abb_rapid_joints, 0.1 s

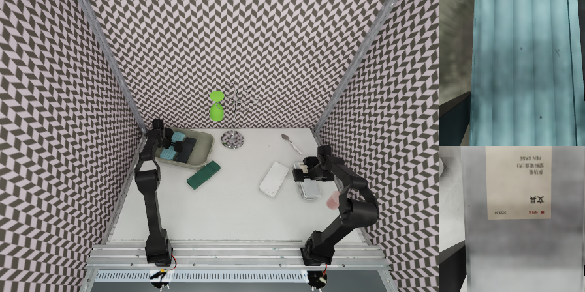R joints -15 99 63 -40 -4 -15, 345 -382 45, 26 1 -97, 1 -100 0, 73. L joints 9 137 116 -43 10 22, 564 365 45, 46 -10 -88, -25 -97 -2, 76. Camera -124 69 877, 64 1 -77, 0 -100 -1
T_ROB_R: MoveAbsJ [-14.8,98.6,63.0,-39.7,-4.2,-15.2], vmax, fine, tool0;
T_ROB_R: g_MoveTo 73.3;
T_ROB_L: MoveAbsJ [9.2,136.8,115.5,-42.5,9.7,21.6], vmax, fine, tool0;
T_ROB_L: g_MoveTo 76.3;

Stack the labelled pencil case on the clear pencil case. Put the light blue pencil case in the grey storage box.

T_ROB_R: MoveAbsJ [-14.7,99.1,62.2,-38.4,-4.1,-14.8], vmax, fine, tool0;
T_ROB_R: g_MoveTo 73.2;
T_ROB_L: MoveAbsJ [9.3,137.5,114.2,-40.6,9.9,21.3], vmax, fine, tool0;
T_ROB_L: g_MoveTo 73.8;
